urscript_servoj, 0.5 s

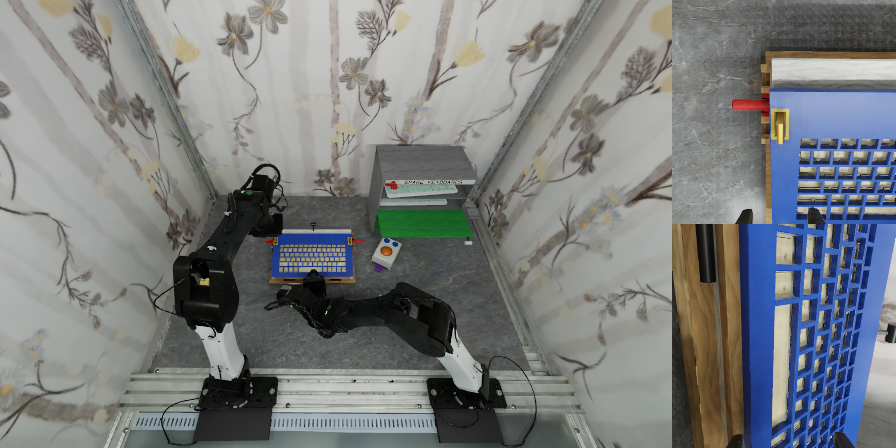R joints 67 128 77 8 51 -54, 320 121 62, 89 13 -44, 44 6 90, 39. L joints -7 107 97 -59 -1 -8, 426 262 162, 33 0 -94, 2 -100 1, 25. Camera -107 61 878, 63 -1 -78, 0 -100 2
servoj([1.1708, 2.2321, 1.3523, 0.1450, 0.8821, -0.9469]) # right
rq_move(150) # right
servoj([-0.1250, 1.8622, 1.6844, -1.0310, -0.0194, -0.1434]) # left
rq_move(189) # left

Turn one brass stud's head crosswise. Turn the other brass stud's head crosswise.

servoj([1.1455, 2.1446, 1.4546, -0.2239, 0.8650, -0.5379]) # right
rq_move(147) # right
